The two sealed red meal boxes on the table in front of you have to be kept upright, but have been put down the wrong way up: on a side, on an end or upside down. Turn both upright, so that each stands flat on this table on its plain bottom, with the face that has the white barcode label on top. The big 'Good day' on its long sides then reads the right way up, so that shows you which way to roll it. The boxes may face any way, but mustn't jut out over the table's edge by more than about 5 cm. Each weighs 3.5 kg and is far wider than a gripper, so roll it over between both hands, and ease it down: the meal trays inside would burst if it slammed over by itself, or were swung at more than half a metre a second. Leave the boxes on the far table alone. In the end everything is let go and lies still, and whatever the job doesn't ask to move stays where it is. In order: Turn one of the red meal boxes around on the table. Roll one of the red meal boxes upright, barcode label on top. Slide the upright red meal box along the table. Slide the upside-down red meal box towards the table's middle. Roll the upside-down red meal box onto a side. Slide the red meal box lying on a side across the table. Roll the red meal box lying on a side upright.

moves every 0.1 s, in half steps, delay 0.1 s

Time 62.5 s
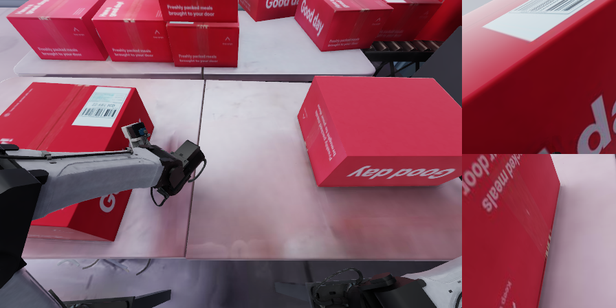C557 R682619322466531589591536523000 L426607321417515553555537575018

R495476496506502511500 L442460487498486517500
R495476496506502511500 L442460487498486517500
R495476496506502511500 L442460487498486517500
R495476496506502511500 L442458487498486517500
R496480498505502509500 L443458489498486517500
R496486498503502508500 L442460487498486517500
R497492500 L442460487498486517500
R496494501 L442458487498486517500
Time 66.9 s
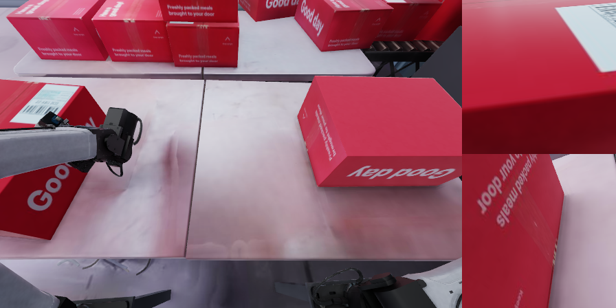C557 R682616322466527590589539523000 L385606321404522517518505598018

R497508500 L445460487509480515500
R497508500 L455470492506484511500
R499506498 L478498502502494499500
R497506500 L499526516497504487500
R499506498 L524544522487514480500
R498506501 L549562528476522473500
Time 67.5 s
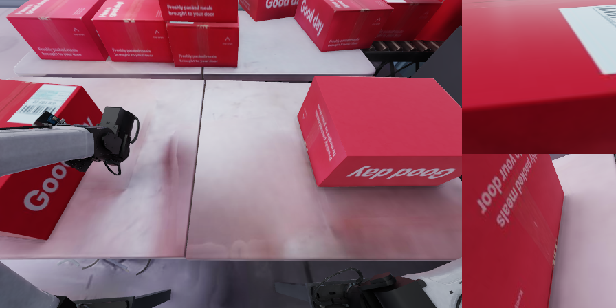C557 R681616322466527590589539523000 L384606321404522516517505598018

R498506501 L565560525462524477500
R499506498 L573542522452524487500
R499506498 L558518516462518494500
R497506500 L532506505476512496500
R498506501 L510506497486506495500
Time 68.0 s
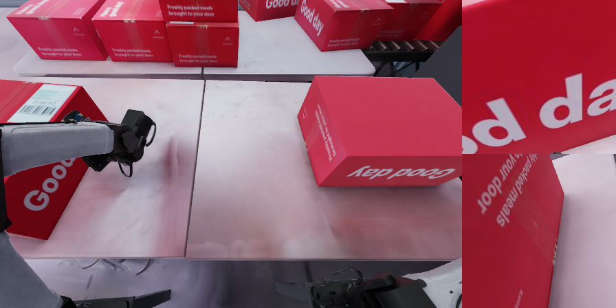C557 R681616322466527590589539523000 L394613325408532521529522593018

R498506501 L506506501492504496500
R500506500 L506504501495502496500
R500506500 L506504501495502496500
R498506501 L507504502496502495500
R497508500 L506504505
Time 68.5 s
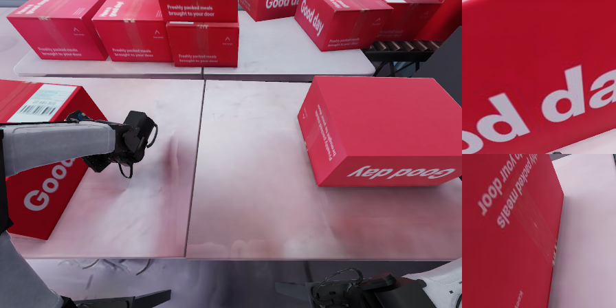C557 R682615322466527590590538523000 L394613324408533520529526592018

R497510500 L505504506
R497510500 L506504508
R497510500 L508504507
R497510500 L508504507
R497510500 L506504508
R497510500 L506504508
R497508500 L506504508
R497508500 L506504508
R497508500 L506504508
R497506500 L508504507
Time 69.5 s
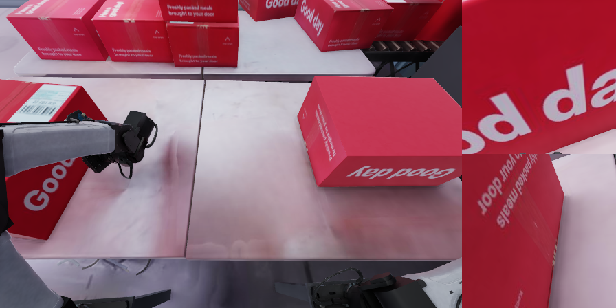C557 R681616322466527590589539523000 L394613324408533520529527592018

R499506498 L508504507
L506504508
L506504508
L506504508
L508504507
L508504507
L506504508
R486502501502498496519 L506504508
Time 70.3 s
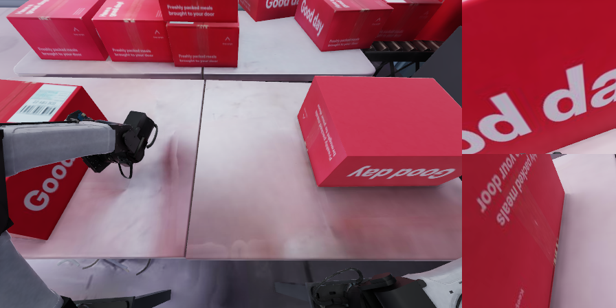C557 R681616322465527590589540522000 L394613324408533520529527592018

R471502502503496490519 L506504508
R463498501506496485513 L508504507
R474476505509496473500 L506504508
R483462511512496470500 L506504508
R485462517512496476500 L506504508
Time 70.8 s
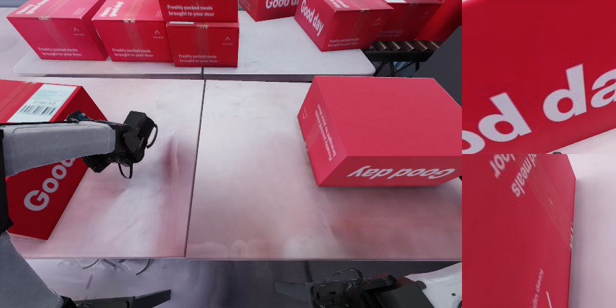C557 R675619320464527590588542522018 L394613324408533520529527592018

R474462522511494491500 L508504507
R464456528511492504500 L508504507
R447440536513490517500 L505502506
R432424543515488526500 L505502506
R422422540517486525500 L505500506
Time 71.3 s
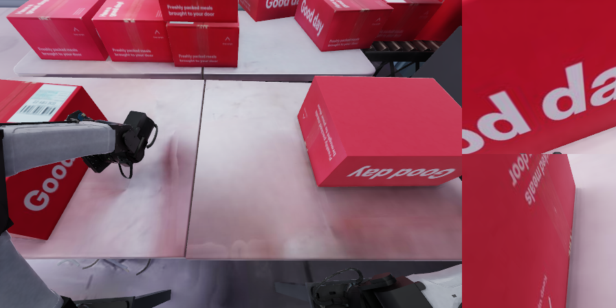C557 R675618320466526590591535524018 L394614324408534520530527592018

R414418539517484525500 L505500506
R398422528519480511500 L505500506
R387428517518478501500 L505500506
R378432509520476497500 L505500506
R378440503519478498500 L503500508
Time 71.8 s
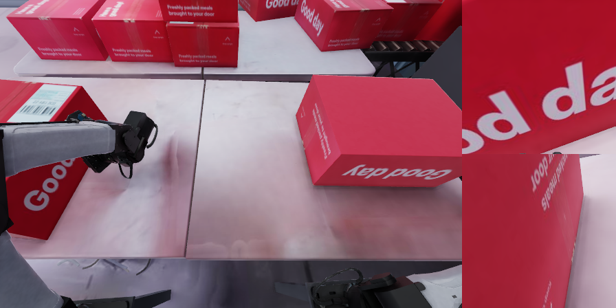C557 R670616318464525590592524530017 L394614324408534520530527592018

R382452501516482505500 L503500508
R384460497513486513500 L502500506
R388464496507490522500 L504500505
R394470494504492528500 L504500505
R397474491499494534500 L504500505
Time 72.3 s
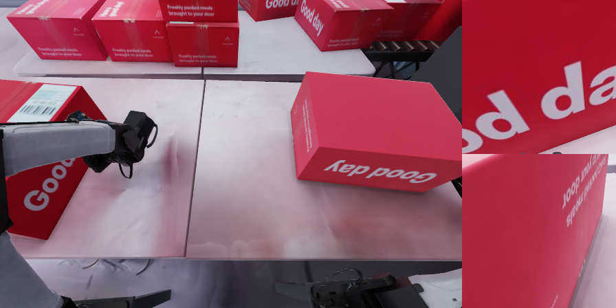C557 R658614314461520590592512537017 L394614324408534520530526592018

R399478490495496539500 L502500506
R397482488487496548500 L502500506
R396486487482494552500 L502498506
R398490486476492557500 L504498505
R394494484471492563500 L504498505
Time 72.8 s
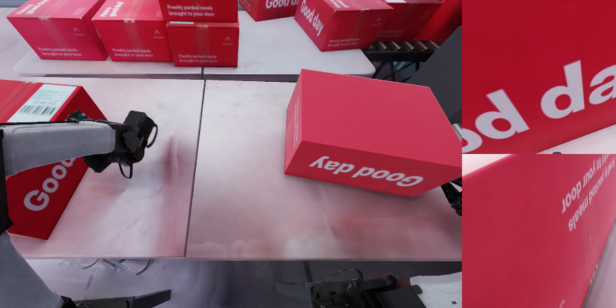C557 R648613309462513591591523535017 L394614324408535520530526592018

R387494481466488564500 L502498506
R382494478462484562500 L501498504
R380494479463480554500 L501498504
R379492478464476545500 L504498505
R379490478466472531500 L504498505
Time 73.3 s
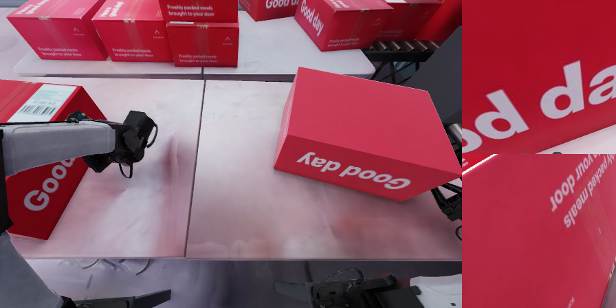C557 R638613306461511591585543531017 L394614324408535520530526592018

R382488478471468518500 L501498504
R391488483474468512500 L501500504
R402490488477468510500 L501500504
R420496491480474510500 L502500503
R431500493481478512500 L502500503
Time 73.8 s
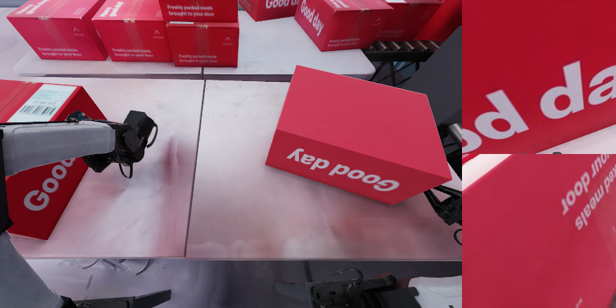C557 R631612303456516588584543533017 L394614324408535520530526592018

R450510491484482505500 L502500503
R470518490488486497500 L501500504
R491522485486488495500 L501500504
R512528480485492494500 L501500504
R530526474482494503500 L502498503
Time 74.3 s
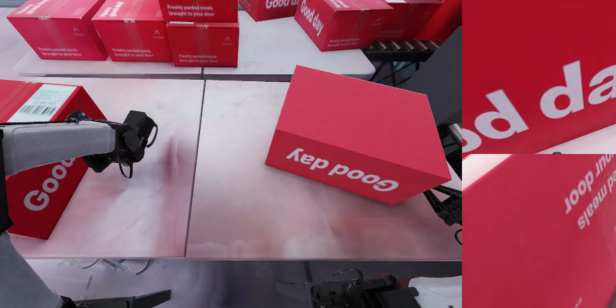C557 R631612303455519587585541535018 L394614324408535520530526592018

R542524473481498518500 L502498503
R522522476483498521500 L501498504
R497518482485496519500 L501498504
R479512489488494514500 L501498504
R478512492490494510500 L501498504
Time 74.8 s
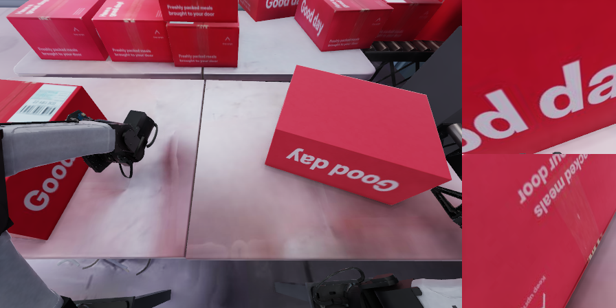C557 R639614300457522587584544531018 L394614324409535520530526592018

R479512493490494510500
R479512493492494509500
R481512495492494509500
R482512493492494509500
R482512493492494509500
R482512493492494509500
R482512493492494509500
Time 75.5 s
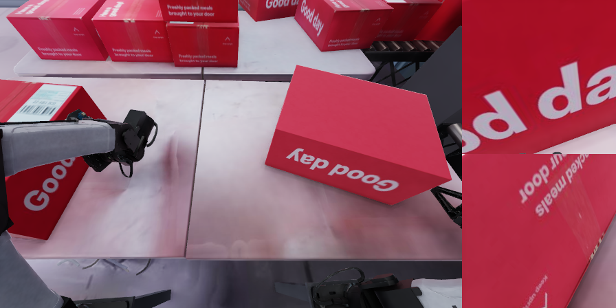C557 R639614299457522587584545530018 L395614324409535520530526592018

R482514493491494507500
R484512495492494506500
R485512497493496508500
R486512495493496508500
R486510495493496508500
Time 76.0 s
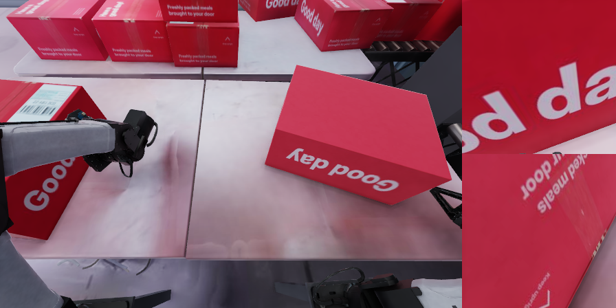C557 R638614299456523587583546531018 L395614325409535521531526592018

R486510495495496506500
R486510495495496506500
R488510497495496506500
R488510497495496506500
R488510497495496506500
R488510497495496506500
R488512497495496506500
R488510497495496506500
R490508497495498504500
R492506499
R492506499
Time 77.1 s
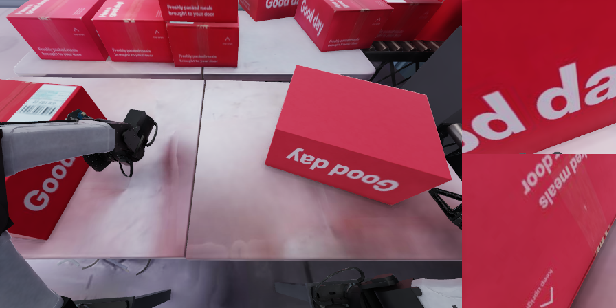C557 R638614299454523586582548531018 L395614325409535521531526592018

R494504499
R494504499
R496504501
R504502505501500492482 L510494513502506493482
R513500510502502483482 L522488526503514485482
R525504526507504469495 L542470561508534471495
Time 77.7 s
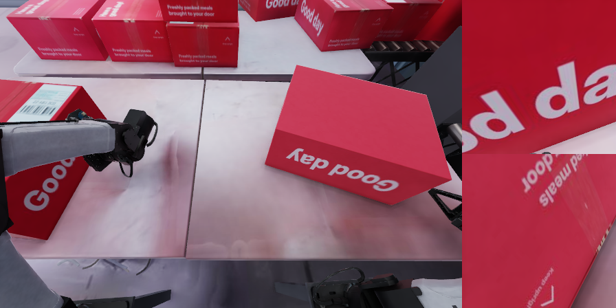C557 R638615299454524586582548531002 L395614325409536521532526591003

R536506540508504458500 L561448589512552460500
R546502553512506453500 L575428609518568458500
R554498560515508451500 L582426616518578461500
R557498560517510457500 L584436615518584468500
R558496561518510461500 L584444612519588472500
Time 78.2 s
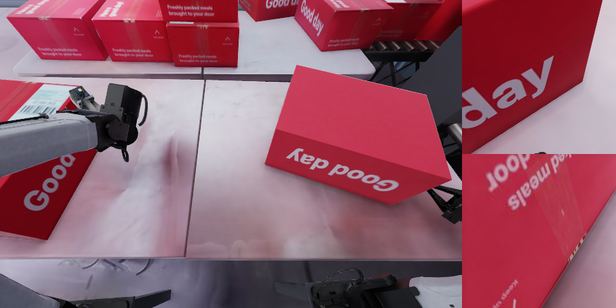C557 R642619306460531587590530531000 L405607341431553549563511577000

R557490564520510464500 L579438606527590476500
R556482566523510467500 L577430602534590479500
R550474568524510472500 L579420596541590481500
R548466569526510475500 L585414591547592482500
R543458568527508479500 L587414582548592483500
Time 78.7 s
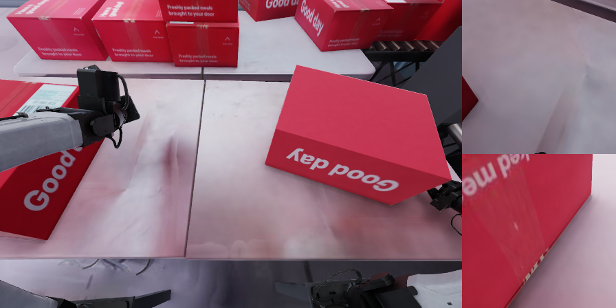C557 R648624316469531590595516527000 L417602359473555579592492538000

R539454566529508482500 L586418575548592483500
R533454565530506487500 L584426566548592483500
R525458564530504490500 L583426562549592485500
R517460565531502491500 L581420549550594486500
R511462563532500493500 L576414540551594488500
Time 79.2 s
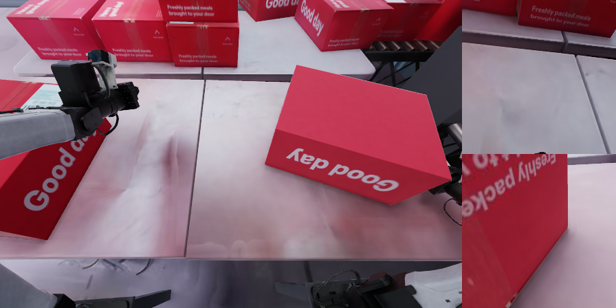C557 R653622327475523594597509523000 L428596372522539590596476487000

R508458559534498491500 L568416526550596489500
R505452559535496490500 L561424513549596492500
R503450553534494489500 L552438498545592496500
R504446550536494485500 L545450486540586497500
R502444539532496483500 L534460476533568500500
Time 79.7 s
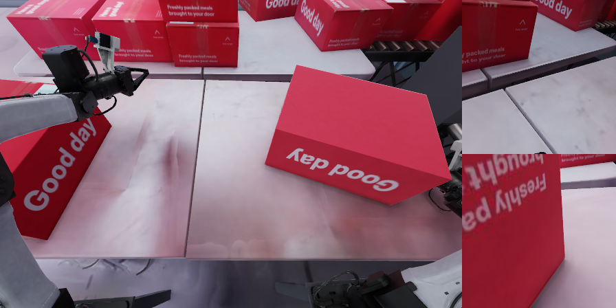C557 R653622338475510596596510525000 L436587381567516573574477437000

R501448527528496484500 L525468473527552499500
R501454514522498486500 L518476474520536500500
R502460509518500484500 L511480481516524501500
R501468504515500486500 L505484486513514500500
R500474503513500487500 L500486490511510501500
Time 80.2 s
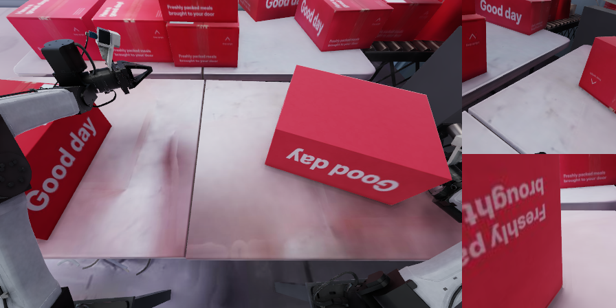C557 R653618342473502596596505526000 L440584379583509556556482419000

R500476503511500489500 L499488493511506501500
R500478503509500488500 L498488494511506501500
R500478503509500488500 L496488495511504501500
R500480503509500488500 L496488495511504501500
R500480503509500488500 L496488495511504501500
R500478503509500488500 L498488494508504501500
R500478503509500488500 L496488495508504501500
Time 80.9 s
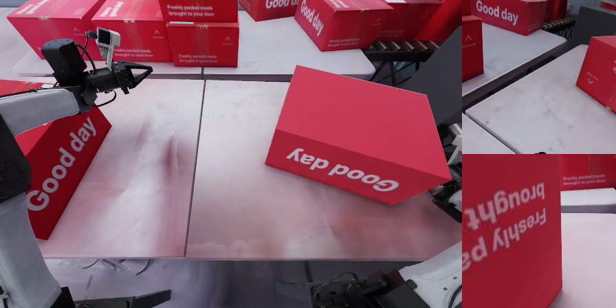C557 R653618342473501596596505526000 L440584379583508555555483418000

R500478503509500488500 L496490495508504501500
R500478503509500488500 L499490496508504501500
R500480503509500488500 L499490496508504501500
R500480503509500488500 L499492496507504499500
R500482503508500491500 L499492496506504501500
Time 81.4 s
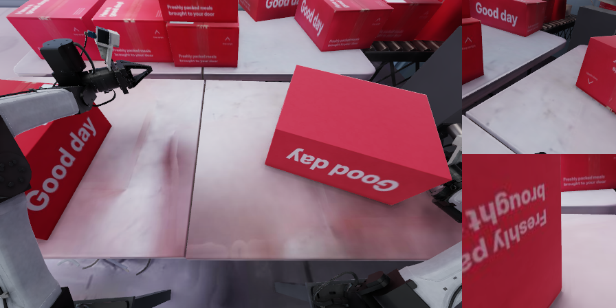C557 R653617342473501596596504526000 L440583379584508554555484418000

R500484503507500492500 L498494497506504501500
R500484503507500492500 L498494497
R500486503505500494500 L498494497
R500486503505500494500 L498494497
R500488503505500494500 L498494497
R500488503505500494500 L498494497
R500488503505500494500 L499494498
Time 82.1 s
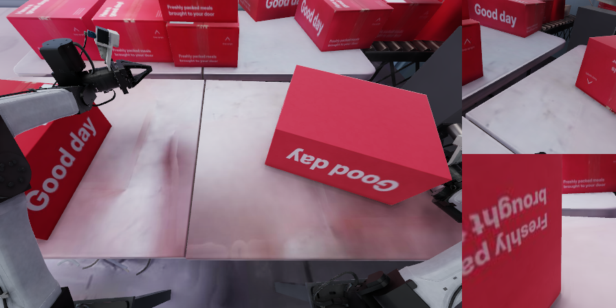C557 R653617342473500596596502527000 L440583378584507554554484417000

R500486503505500494500 L499494498
R500488503505500494500 L499494498
R500488503505500494500
R500488503504500495500
R501490502504500495500
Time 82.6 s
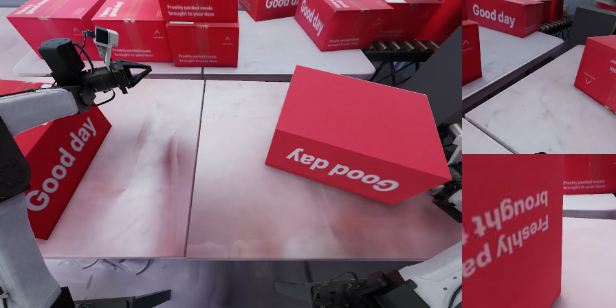C557 R653616342473500596596501527000 L440583378584507553554485417000

R501490502
R486490508505500496519
R470490513503500498519
R462490517503500498513
R461492515
R470478510505500494500
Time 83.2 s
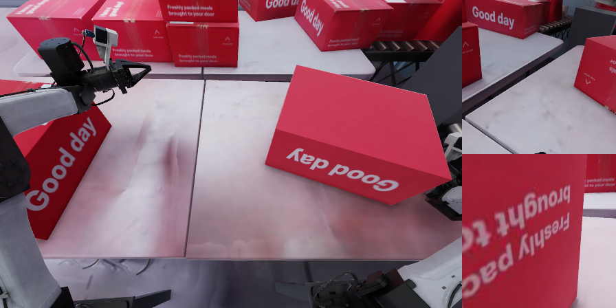C557 R648618344470500595595503530018 L440582378585507553553486417000

R473468508508498491500
R455456510512486486500
R428446515514472482500
R391434516517454477500
R354424517521438471500
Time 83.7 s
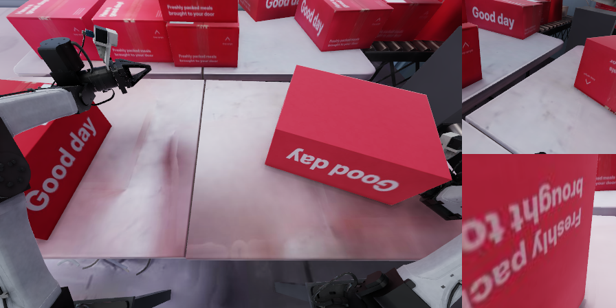C557 R646619345472500596596503528018 L440582378585506553553486417000

R337422518521430468500
R319418521523424467500
R310420523522424470500
R309424524520424474500
R312430519519428475500
R320436516516430478500
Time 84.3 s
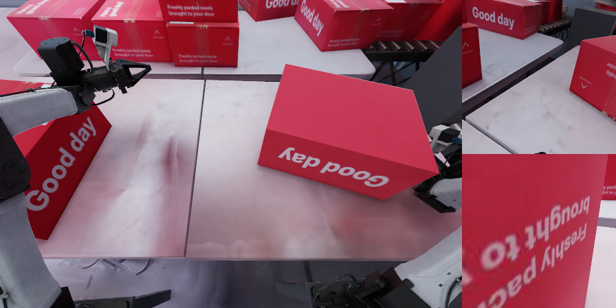C557 R637616350464499593593498536017 L440582378585506553553486417000

R325440512515434481500
R329444511514436482500
R329448511514438482500
R328450510513438485500
R326450511513438485500
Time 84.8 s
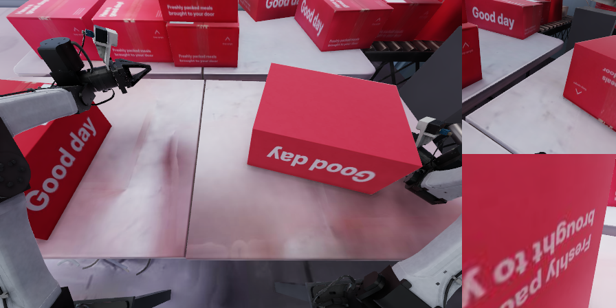C557 R628613354456498590590497544017 L440582378585506553553486417000

R325452509513438485500
R324454508515440486500
R325454506513440487500
R326456504513440487500
R326456501513440487500
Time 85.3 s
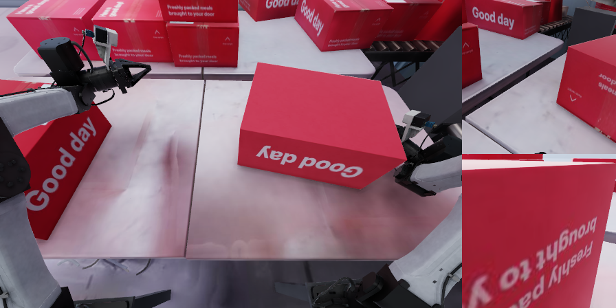C557 R618612359450498587587496550017 L440582378585506553553486417000

R326458501511442489500
R326458498511442489500
R325458496513442490500
R324460495513442490500
R323460493513442490500
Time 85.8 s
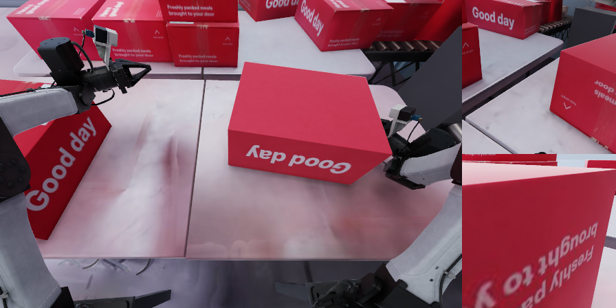C557 R609611363446497584584496554017 L440582378585506553553486417000

R323460490513442490500
R322460489513442490500
R322460486514440489500
R322460486514440489500
R321460484514440489500
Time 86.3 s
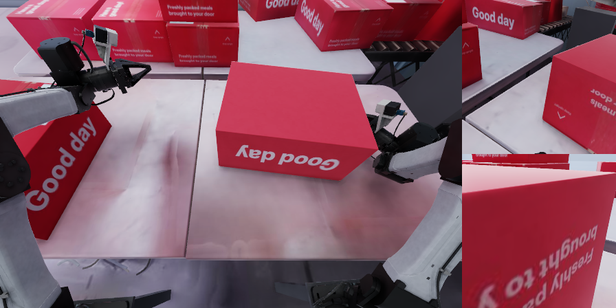C557 R599610366442497581581495558017 L440582378585506553553486417000

R328460481515442491500
R336460478515442491500
R350460472515444491500
R364462469514448489500
R373464467514450489500
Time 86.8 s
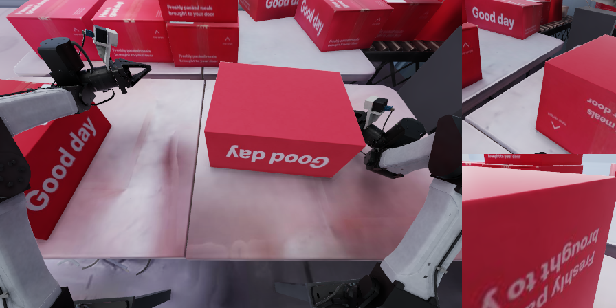C557 R591610369438496579579495561017 L440582378585506553553486417000

R376464467513450490500
R377464466513450490500
R377464466513450490500
R377464466513450490500
R377464466513450490500
R346464458515446491500
R314464449515440491500
R301462452515438491500
R292462454515434491500
R290460455517430489500
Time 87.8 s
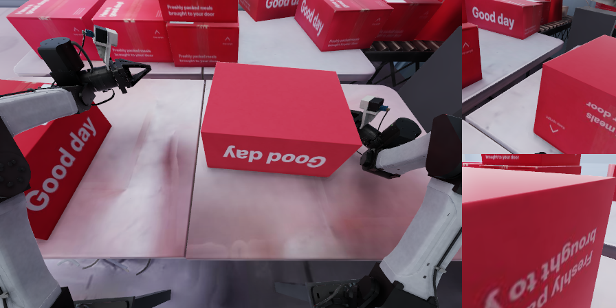C557 R587610369439496579580495560017 L440582378585506553553486417000

R299460453517432489500
R314460452520434490500
R325458454520438490500
R332458453521440491500
R333458455521440491500
